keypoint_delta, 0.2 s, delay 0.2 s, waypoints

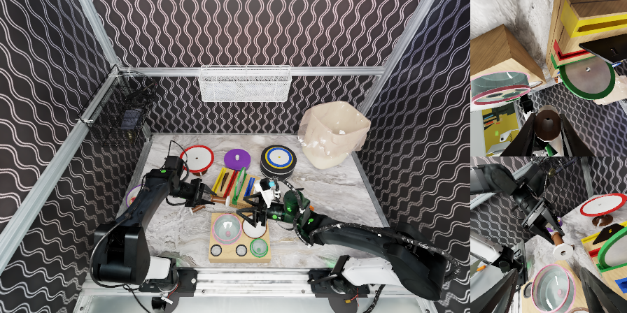R 22 674 330, -95 16 28, 32 48 82, 78. L -93 712 378, 77 63 6, 18 -32 93, 29. Camera 870, -1 77 63, 100 1 0

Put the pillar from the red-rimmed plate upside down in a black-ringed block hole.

R500499501499500495502504502 L503497492514479472526462527
